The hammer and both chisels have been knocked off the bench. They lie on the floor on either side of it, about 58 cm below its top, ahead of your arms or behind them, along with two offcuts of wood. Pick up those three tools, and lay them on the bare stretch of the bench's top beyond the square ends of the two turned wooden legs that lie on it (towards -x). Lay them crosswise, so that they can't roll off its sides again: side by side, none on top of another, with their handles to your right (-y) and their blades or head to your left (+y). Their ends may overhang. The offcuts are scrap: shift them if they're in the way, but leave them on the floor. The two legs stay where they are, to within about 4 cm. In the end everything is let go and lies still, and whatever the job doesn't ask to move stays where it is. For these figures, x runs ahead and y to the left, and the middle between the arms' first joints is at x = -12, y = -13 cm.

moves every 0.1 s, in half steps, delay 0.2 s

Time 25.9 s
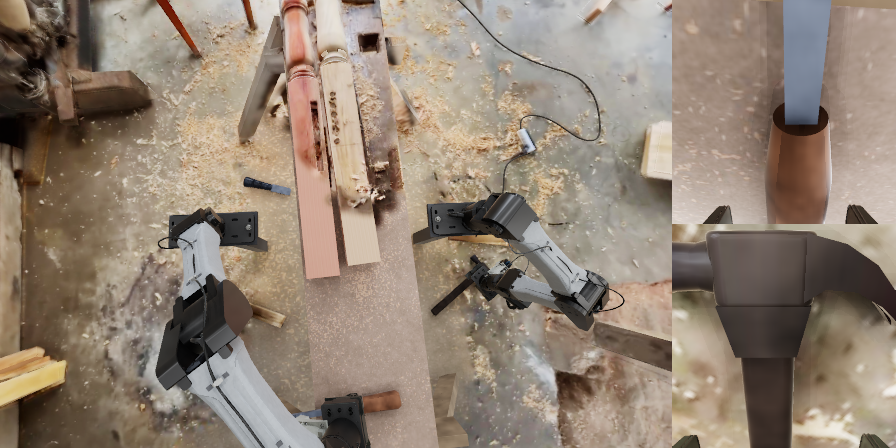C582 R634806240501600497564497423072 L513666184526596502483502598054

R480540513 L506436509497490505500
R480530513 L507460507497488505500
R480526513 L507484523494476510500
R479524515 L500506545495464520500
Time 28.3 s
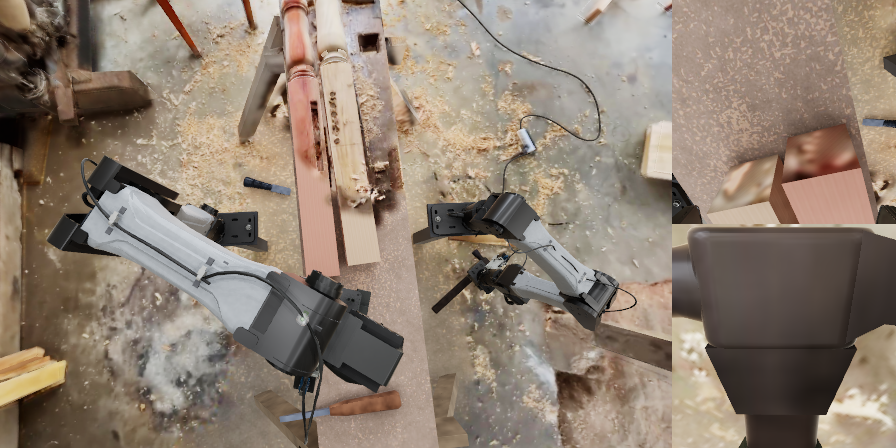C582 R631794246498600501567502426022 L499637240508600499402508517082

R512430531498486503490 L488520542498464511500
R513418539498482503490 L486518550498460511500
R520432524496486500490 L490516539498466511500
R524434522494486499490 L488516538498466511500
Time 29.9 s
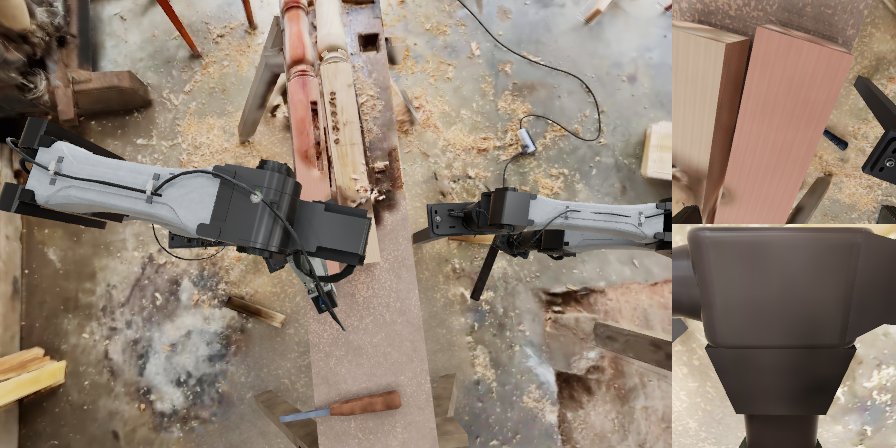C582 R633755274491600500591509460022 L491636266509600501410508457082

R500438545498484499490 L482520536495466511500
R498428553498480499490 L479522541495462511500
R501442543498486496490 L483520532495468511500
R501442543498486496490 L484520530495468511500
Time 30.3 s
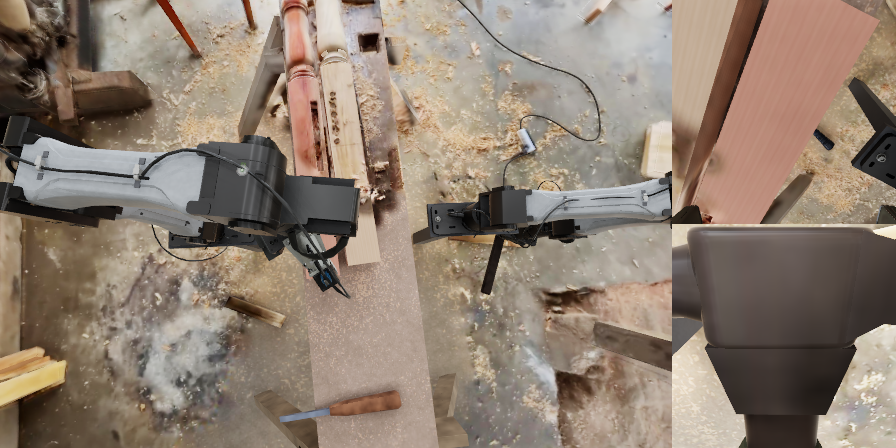C582 R632745282489599499595510471022 L488636272509600502417509444082

R498438546499486497490 L482522533495466511500
R494432551499482497490 L480522537495464511500
R500444542500486496490 L484520530494470510500
R500452538500488496490 L487520520494476510500
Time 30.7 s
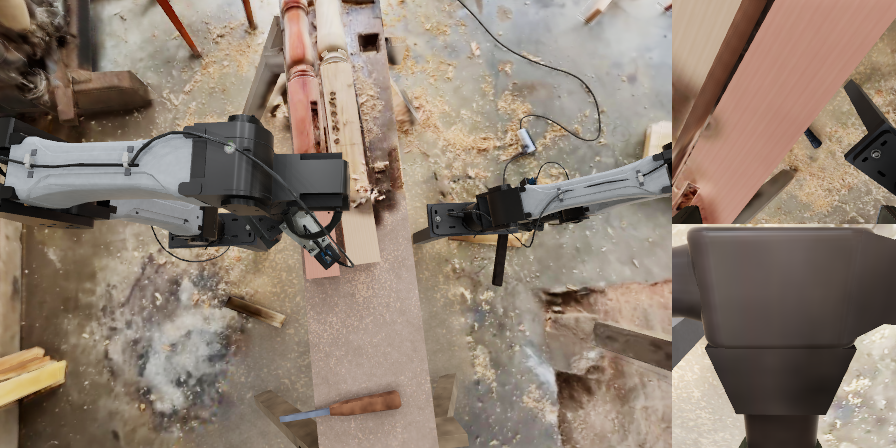C582 R631735290489599497598511482022 L485636277509600502426509433082

R499458532500490496490 L491522515495480511500
R498462529500490496490 L491522511495484511500
R501468524500492496490 L492520509495484511500
R501472522499494497490 L494520510495486511500
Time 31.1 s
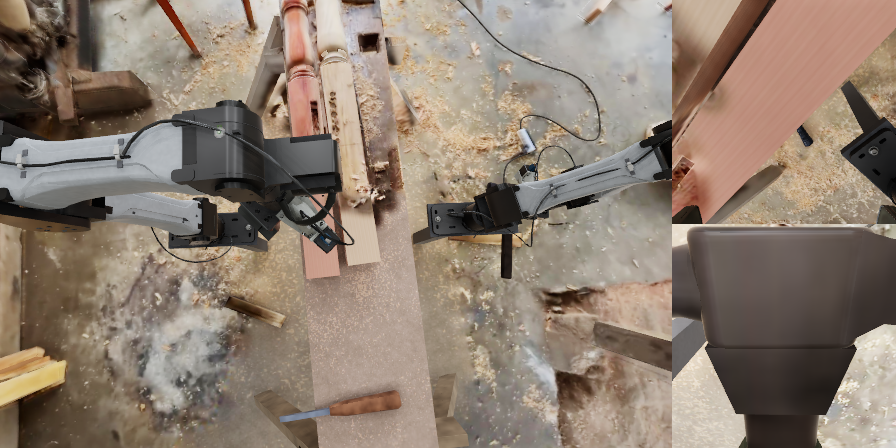C582 R630730294489599496599510489022 L484636280509600503431509428082

R501474517 L495520508495488511500
R504478517500496496490 L495520508494488513500
R507480516 L494520506495488511500
R503480514500498496490 L497518505495490511500
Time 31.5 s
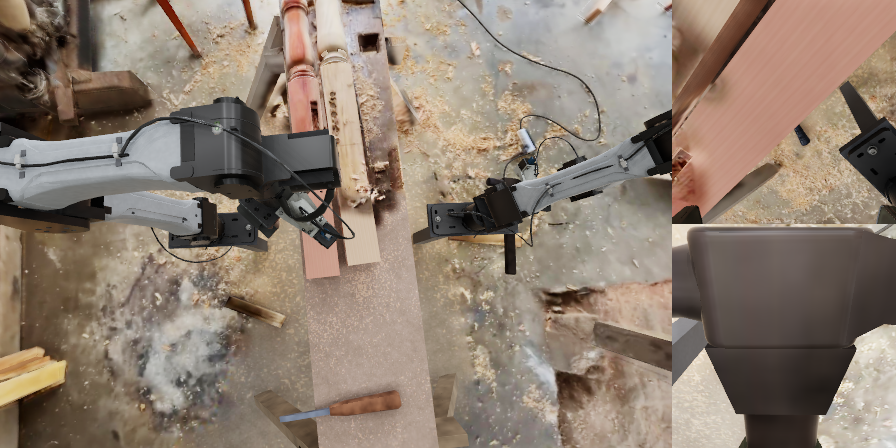C582 R629726297489599495599511494022 L483636281509600503434509426082

R500480514501496498490 L495518504495490511500
R502482513 L497518505495492511500
R504486509 L498518503495492511500
R506490509 L498518503495492511500
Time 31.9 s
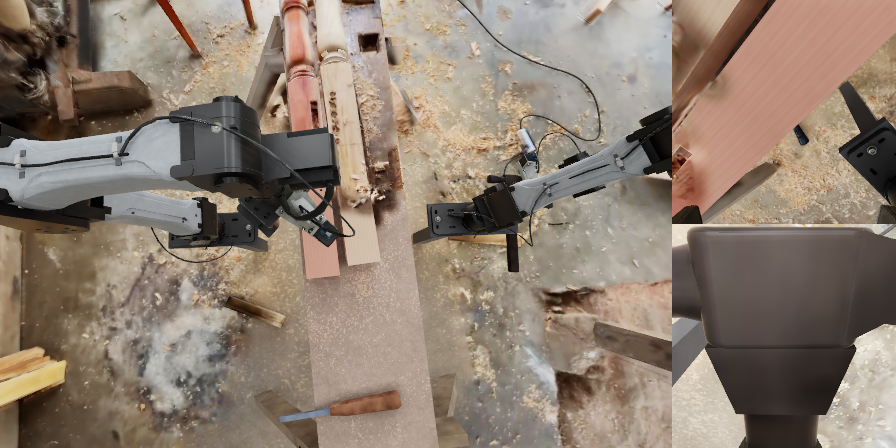C582 R628724299489599495599511496022 L483636281509600503435508425082

R507490507 L498518503495492511500
R506492506 L498518503495492511500
R507492507 L498518503495492511500
R507492507 L498518503495492511500
R506492506 L499518502495494508500
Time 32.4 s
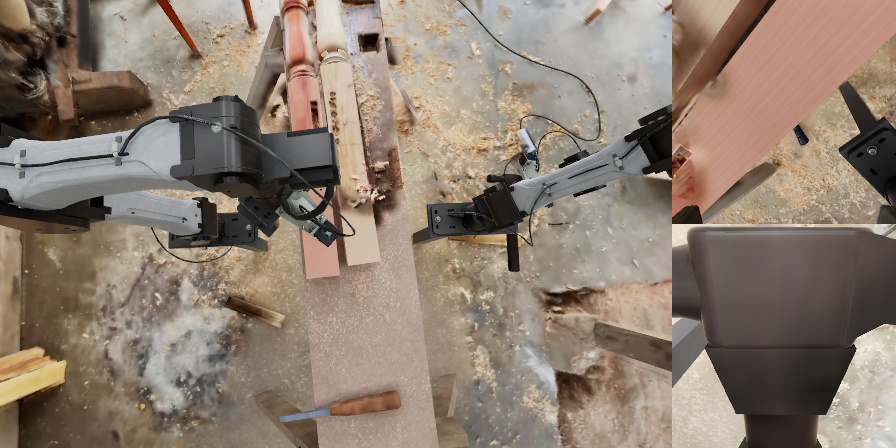C582 R628724299489599495599510496022 L483636281509600503435508424082

R507492507 L500516500496496507500
R506492506 L501510498497498505500
R507492507 L501506498
R506492506 L503506499
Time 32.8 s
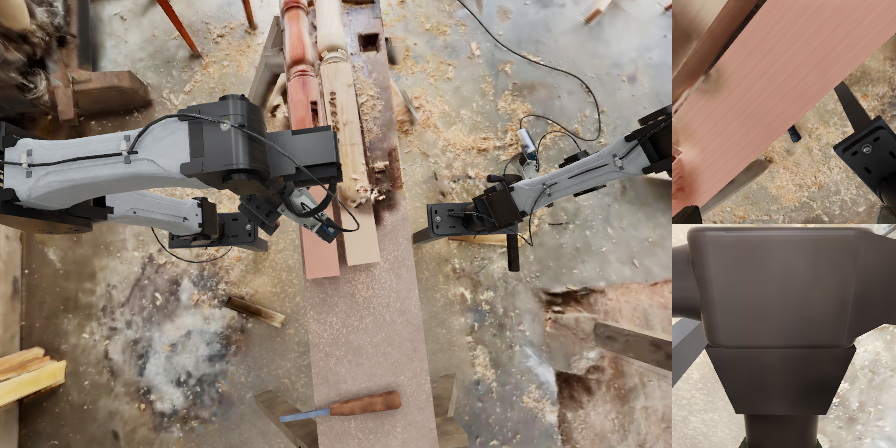C582 R628724299489599495599510496022 L482638282506600502437505423082

R507492507 L503506499
R506492506 L503506499
R506492506 L503504499
R507492507 L503504499
R506492506 L503504499
R506492506 L503504499
R506492506 L503504499
R506492506 L503504499
R506492506
R506492506
R502494504
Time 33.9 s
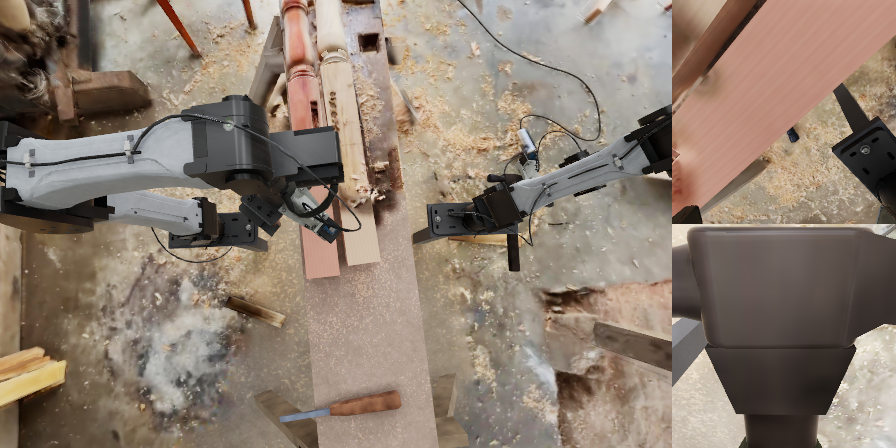C582 R629723299490599495599510496022 L483638282506600501437505422082

hold
hold
hold
hold
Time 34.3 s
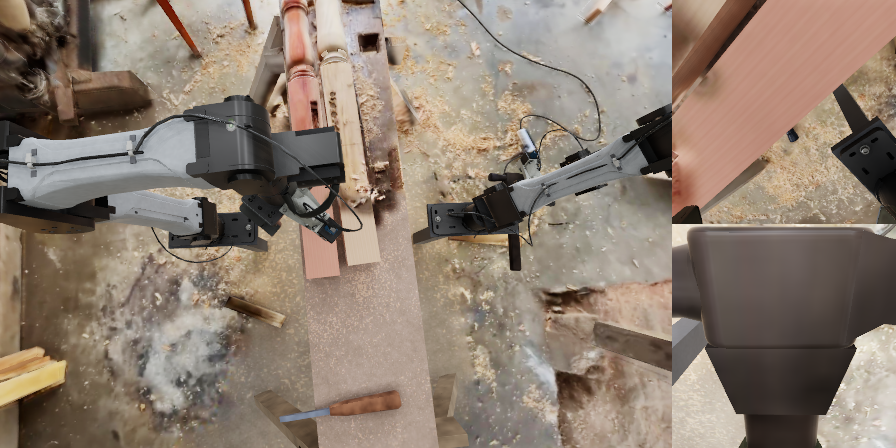C582 R629723300491599495600509496022 L483639281505600501437504422082

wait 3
R495490511500496500490 L494500513500492500500
R492478521500492500490 L490502524500482500500
R485460535499484497490 L481504538500470500500
R482450548500482496490 L474506545501464498500
R486456541500484496490 L474502538502468497500
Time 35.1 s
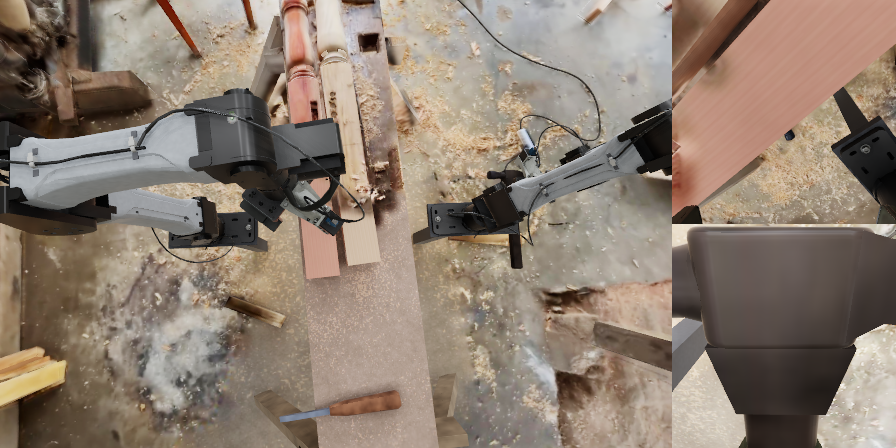C582 R627719303490599494599510501022 L482639285504600501444503417082

R482456541502486497490 L474500534503472495500
R479452541502484497490 L476500535503472495500
R477444552501480494490 L476502539503468495500
R494460543503488495490 L485500528503478495500
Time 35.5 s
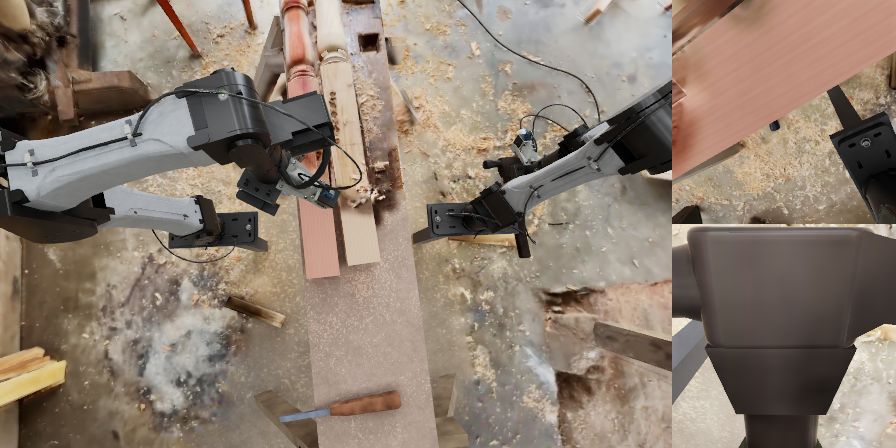C582 R621710309490599493599510514022 L477641291502600501460502408082

R496458545504488493490 L486500527504478493500
R496448552504486493490 L484502530504476493500
R488434561505480492490 L479504534504472493500
R500448557508486491490 L483502527503478495500
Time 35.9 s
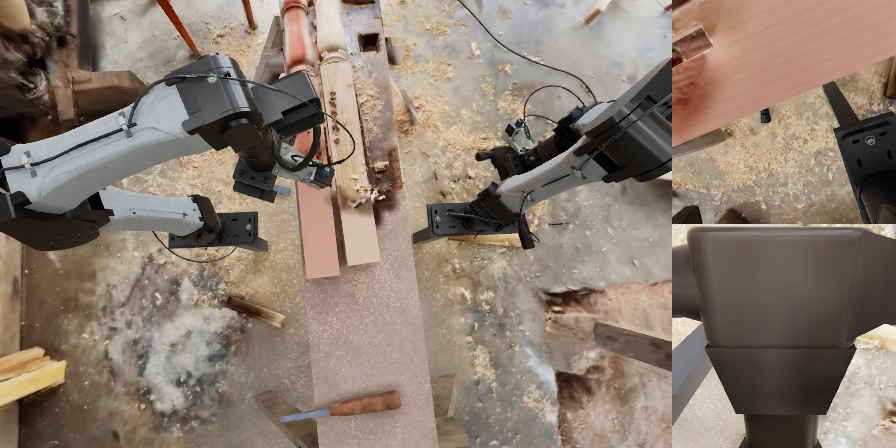C582 R615703314490599490596512524022 L474642297502600501474502403082

R497446557509486489490 L483504527503478495500
R489442556508486491490 L482506529503474495500
R479432560507482493490 L477506533504470493500
R492444559510486492490 L482502524506478494500
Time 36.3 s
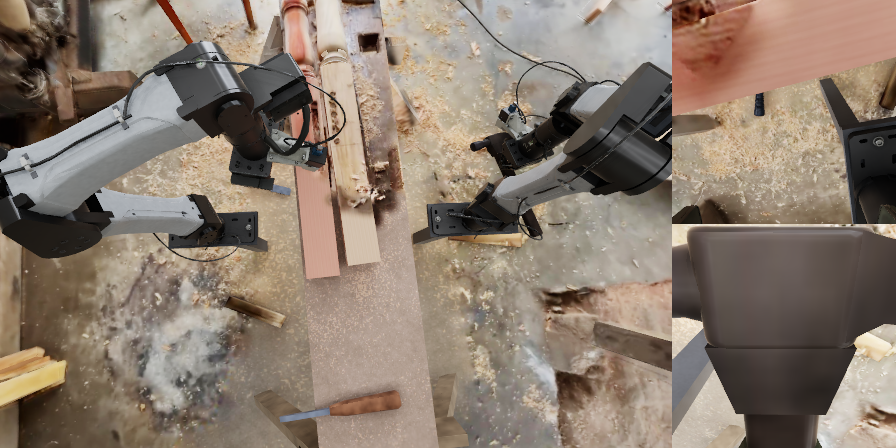C582 R611696319492599490594510534022 L471643301502600502487502401082

R489442559511486490490 L481504523506478494500
R480436556510484492490 L479508527505476496500
R470428557510482492490 L474510531505470496500
R484440556511488493490 L481506523505476496500
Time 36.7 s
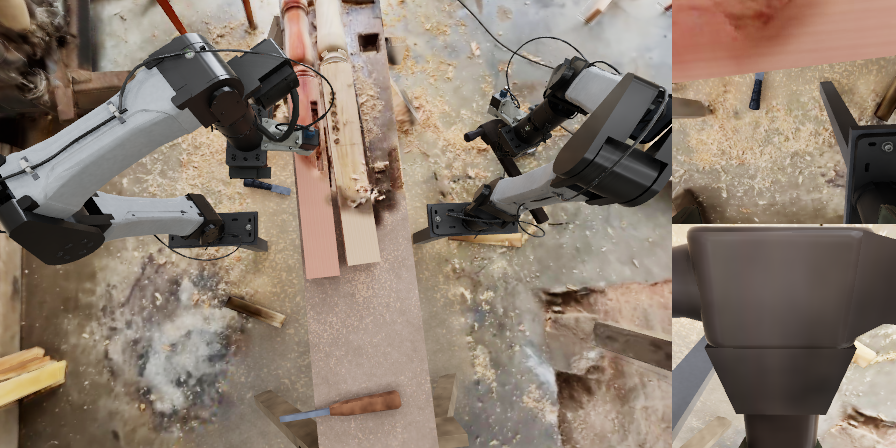C582 R604686324494599489588510546022 L467645306502600502503502400082

R480438556513488494490 L479508522505476496500
R471434550511486493490 L474510526505474496500
R458426552513482494490 L469514530505470496500
R476442551515490495490 L480510521505478496500
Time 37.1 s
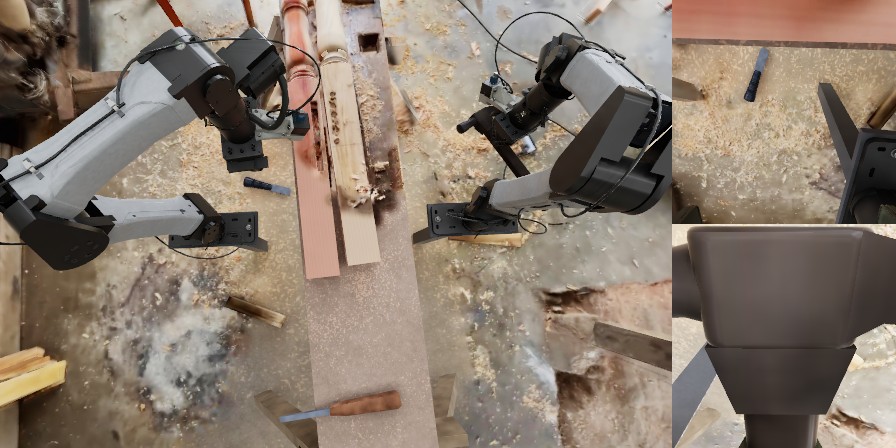C582 R598679328496599490584509553022 L463648309502600503517502401082

R474442550515490495490 L477512521505474496500
R464438543512488496490 L473518525505468496500
R460440541512488496490 L471518524505470496500
R458436545515490498490 L467526527505464496500
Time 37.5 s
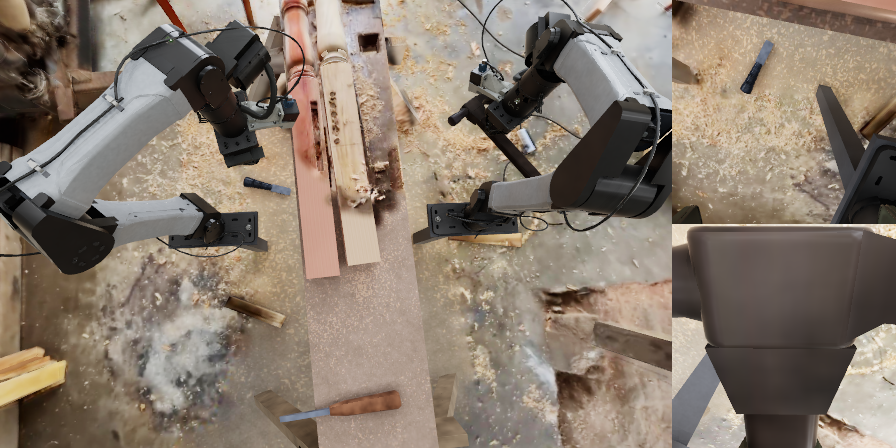C582 R590670331498599490577508563022 L458651314502600503535502406082

R451432540515488498490 L464534532505458496500
R463446536514492500490 L473524521504468498500
R459446536516492501490 L474530519501468498500
R451440533514492500490 L470540526501462498500
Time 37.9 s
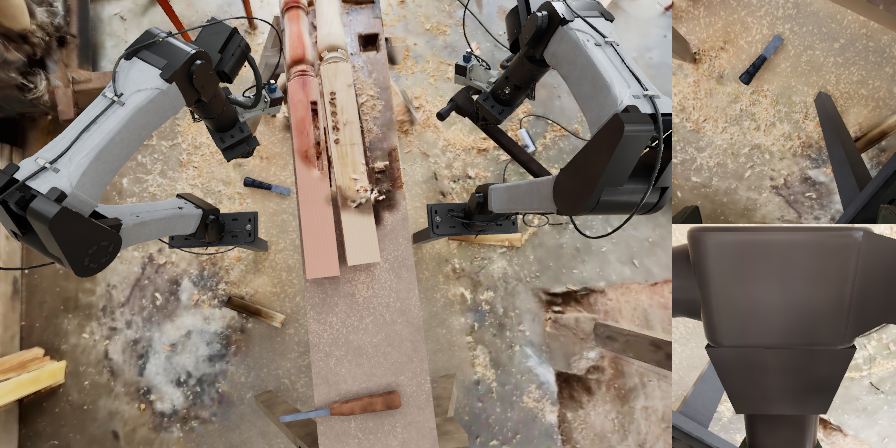C582 R581663333499600493571506570022 L452657318502600504553502416082

R436432531513486501490 L463558529500452500500
R431430532517486503490 L464568527497450501500
R428436528517488503490 L470574526497448501500
R424440524514488504490 L471576524494448501500
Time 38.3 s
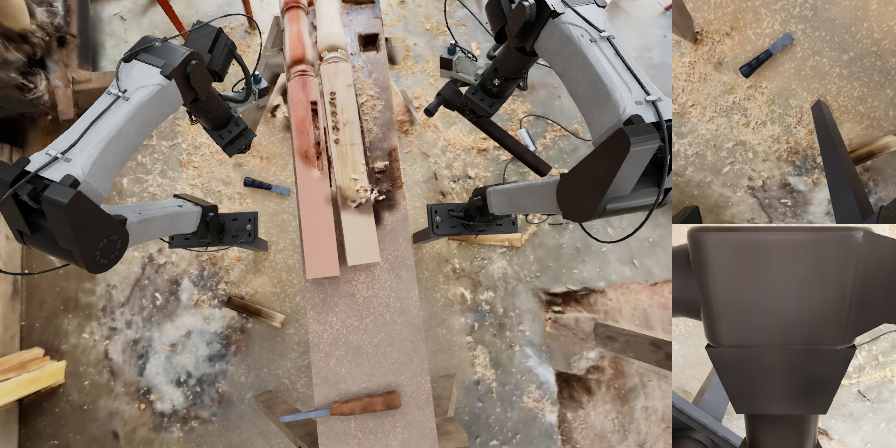C582 R572655333499600495564504576022 L447665323502600505571502430082

R421442521511488505490 L475576522494450501500
R418444522511490505490 L477578521494450501500
R415452520510490506490 L480580521496452502500
R412456516510490506490 L481580519495452504500
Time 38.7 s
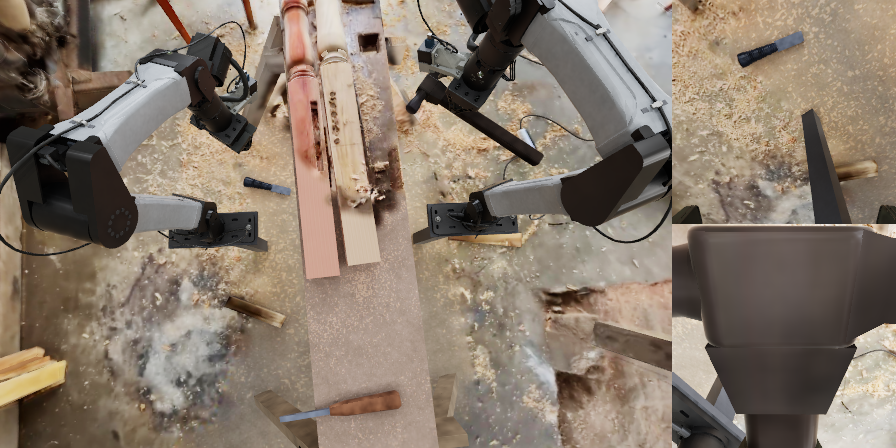C582 R560647333499600499556502583022 L443679328501600503587501451082

R414458510508490505490 L483580516493452503500
R411460506507490507490 L483580516495452504500
R410464501507490507490 L483582516495452504500
R409466495507490507490 L483582513495452504500
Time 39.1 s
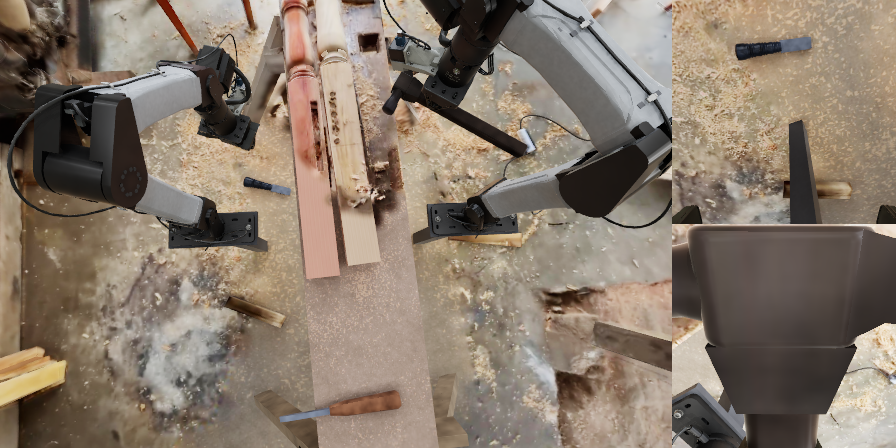C582 R547642330497600500547501588022 L441693332500600501597500474082

R409470488507490507490 L481582512495452504500
R411472485507490507490 L482582510495452504500
R416476476506492506490 L483584508497454505500
R416476472506492506490 L484584507497454505500
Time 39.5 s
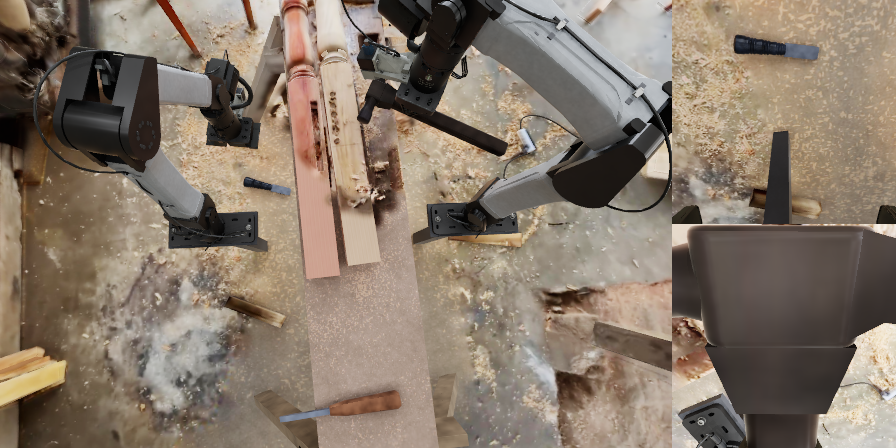C582 R536639325496600501539501592022 L439706335500600499600500495082

R421480465506492506490 L483584504497454505500
R423480461507492507490 L482582506497452505500
R429484456506494506490 L482582510497452505500
R431484452506494506490 L483580516500452504500
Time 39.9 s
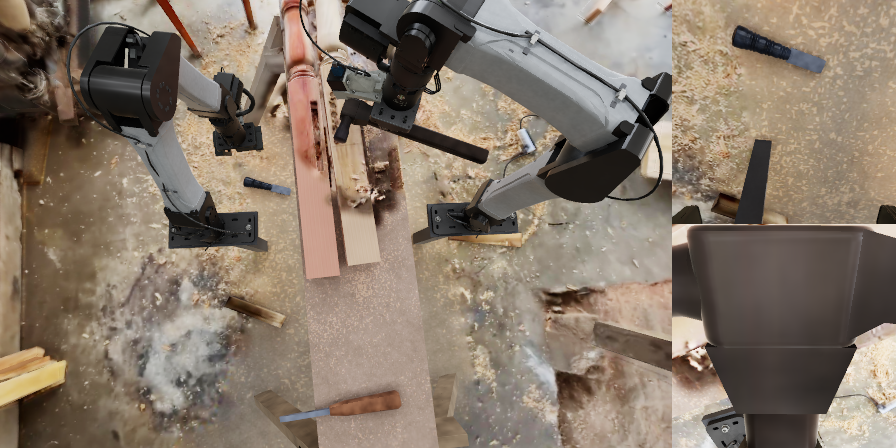C582 R524637315495600501529501596022 L437722336499600496598501521082

R437486449506496506490 L484580525504454505500
R440488444506496506490 L484580525504454505500
R447488441506496506490 L485582521502454504500
R448486440506496506490 L486582519502454504500
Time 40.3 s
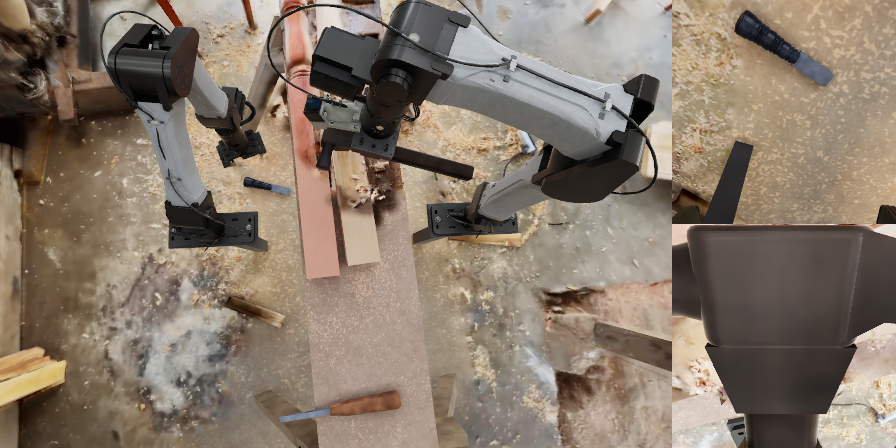C582 R517636305495600500523501597022 L436735336499600494592503540082

R454486438506498506490 L487582518504454505500
R455488437506498506490 L487584518504454505500
R459488433506498506490 L486584515504454505500
R462490432506498506490 L484584514505454503500
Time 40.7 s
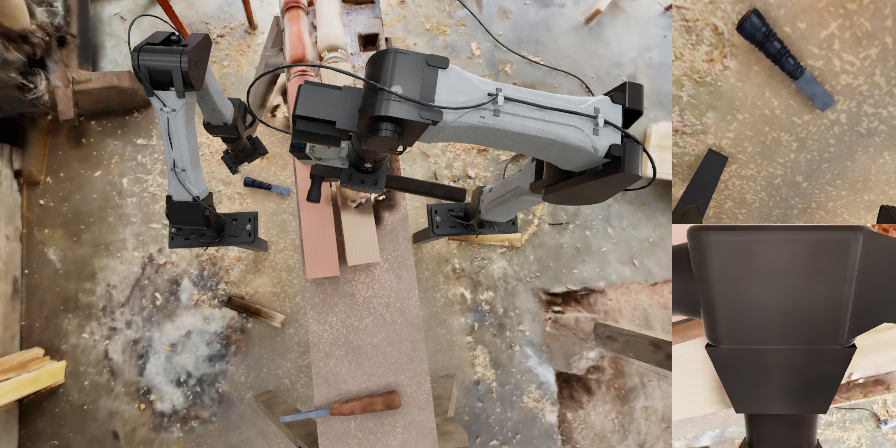C582 R513636291495600499516502599022 L434750337499600494580504560082

R465490431505498508490 L484584511505454503500
R466490430505498508490 L485584509502454504500
R466490430505500508490 L486586508503454502500
R468492426505500508490 L486586510505454503500
